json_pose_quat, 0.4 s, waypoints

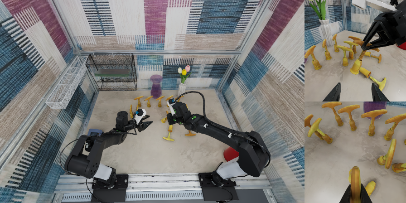R 344 -47 170, 62 38 -69, 39 -91 -15, 12. L 315 78 173, 40 -90 -19, -91 -41 4, 44. Camera -113 60 883, 63 0 -78, -1 -100 -1
{"right": {"position": [0.344, -0.047, 0.170], "rotation": [0.149, -0.905, -0.156, -0.367], "gripper": 0.012}, "left": {"position": [0.315, 0.078, 0.173], "rotation": [0.358, 0.654, -0.409, 0.527], "gripper": 0.044}}

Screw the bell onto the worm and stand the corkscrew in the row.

{"right": {"position": [0.402, -0.041, 0.128], "rotation": [-0.013, -0.985, -0.014, -0.169], "gripper": 0.000}, "left": {"position": [0.319, 0.128, 0.198], "rotation": [0.437, 0.708, -0.070, 0.551]}}
